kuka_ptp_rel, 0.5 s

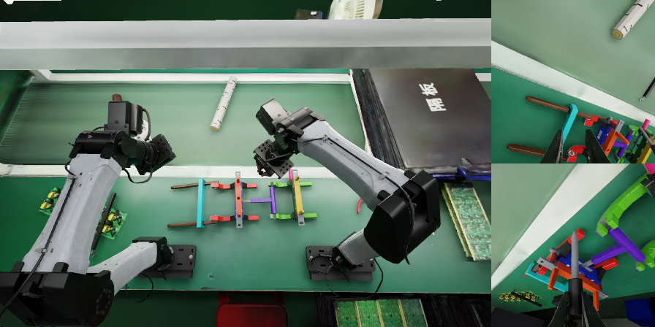R joints 35 98 79 -65 -19 81, 239 -34 140, -11 33 -94, -72 -68 -15, 14. L joints 0 72 63 -62 11 -31, 268 239 179, 32 -19 -93, 44 -84 32, 23. Camera 3 5 773, 38 2 -92, 1 -100 -2

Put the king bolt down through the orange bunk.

R: PTP_REL {A1 3.75, A2 0.92, A3 2.15, A4 0.77, A5 -9.35, A6 11.55}
R: GRIP(0.0)
L: GRIP(24.1)
